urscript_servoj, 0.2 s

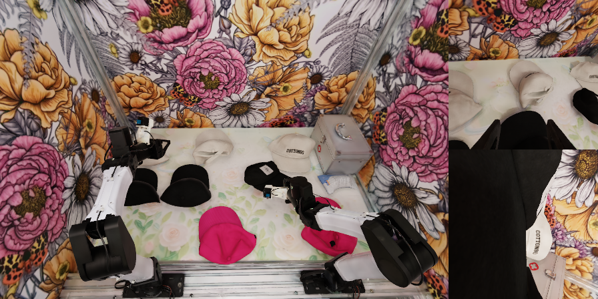R joints 25 80 25 25 21 -83, 355 -205 87, 88 1 -47, 47 9 88, 5. L joints 12 84 68 -17 36 3, 432 293 254, 79 -43 -44, -34 -90 27, 50. Camera -133 58 866, 65 0 -76, -2 -100 -1
servoj([0.4337, 1.3987, 0.4333, 0.4378, 0.3653, -1.4488]) # right
rq_move(240) # right
servoj([0.2127, 1.4588, 1.1919, -0.2959, 0.6258, 0.0495]) # left
rq_move(118) # left

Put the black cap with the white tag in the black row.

servoj([0.4430, 1.3018, 0.4819, 0.3769, 0.3742, -1.4464]) # right
rq_move(255) # right
servoj([0.2188, 1.4270, 1.1720, -0.3224, 0.6871, -0.0082]) # left
